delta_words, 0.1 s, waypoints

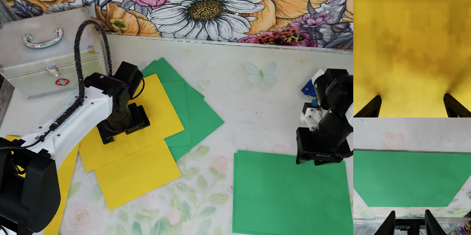R 312 665 176, -2 97 -24, 100 0 -8, 40. L -144 750 283, 1 100 0, 91 -1 41, 86. Camera 772, 0 92 40, 100 0 0

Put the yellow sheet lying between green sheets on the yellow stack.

R down 1 tipaway 0 close 1 L left 5 down 7 near 6 tipnear 1 ccw 1 tipleft 1 close 14
